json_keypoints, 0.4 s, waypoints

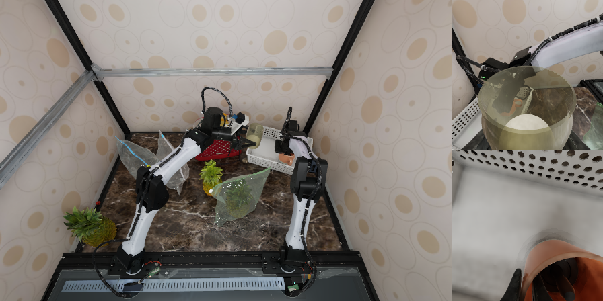R 537 -372 79, 45 -3 -89, -13 -99 -3, 13. L 410 -171 316, -2 -98 -18, -100 3 -7, 65. Camera -128 -53 883, 64 -1 -77, -1 -100 1
{"right": {"points": [483.4, -368.2, 186.7, 539.1, -355.8, 79.9, 535.0, -388.1, 78.9]}, "left": {"points": [412.8, -53.1, 337.4, 367.6, -169.7, 313.3, 452.7, -172.7, 319.3]}}

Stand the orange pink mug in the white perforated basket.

{"right": {"points": [488.2, -372.2, 186.0, 547.5, -368.6, 81.2, 544.9, -388.4, 81.0]}, "left": {"points": [413.9, -55.2, 335.2, 372.1, -170.5, 312.1, 439.9, -175.9, 317.4]}}
